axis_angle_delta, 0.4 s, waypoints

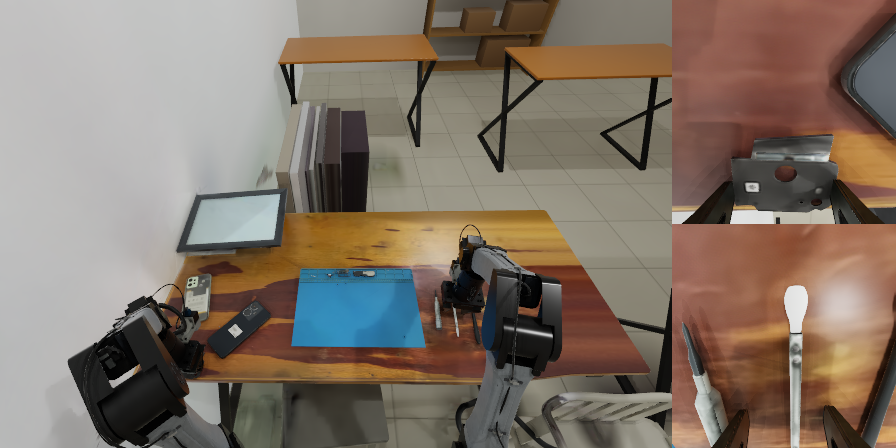R 373 -301 11, 0 3 -100, -12 -99 -3, 50. L 213 412 10, 2 0 -100, -2 -100 0, 66. Camera -67 5 823, 69 3 -72, 2 -100 -3

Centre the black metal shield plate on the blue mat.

right position: 1.0 0.0 5.0; rotation: -0.93 -0.21 0.29 0.6; gripper: 5.0
left position: 1.0 1.0 5.0; rotation: 0.37 0.85 0.39 0.7; gripper: 2.5
